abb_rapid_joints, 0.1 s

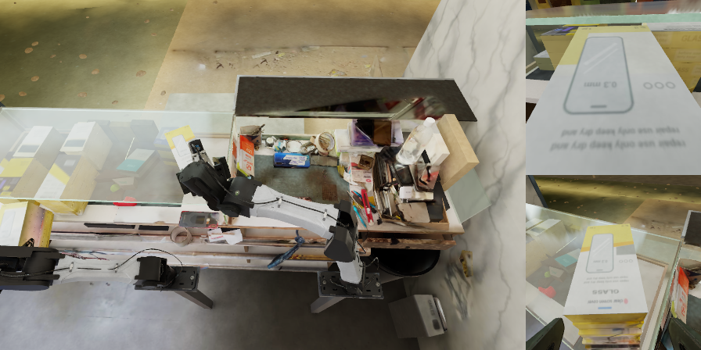R joints 74 112 112 -32 39 24, 251 176 319, 79 47 -40, 49 -87 -5, 91. L joints 100 144 113 -54 76 88, 78 816 82, 95 19 -24, 18 -98 -4, 80. Camera -178 -28 940, 54 2 -84, 3 -100 -1
T_ROB_R: MoveAbsJ [73.9,111.6,112.4,-31.8,38.7,23.9], vmax, fine, tool0;
T_ROB_R: g_MoveTo 90.8;
T_ROB_L: MoveAbsJ [99.7,143.8,112.9,-54.2,76.2,87.6], vmax, fine, tool0;
T_ROB_L: g_MoveTo 79.6;

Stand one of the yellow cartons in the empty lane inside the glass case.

T_ROB_R: MoveAbsJ [72.8,102.7,105.7,-35.0,39.2,24.8], vmax, fine, tool0;
T_ROB_R: g_MoveTo 92.2;
T_ROB_L: MoveAbsJ [97.6,145.1,112.3,-56.9,83.9,87.9], vmax, fine, tool0;
T_ROB_L: g_MoveTo 38.7;
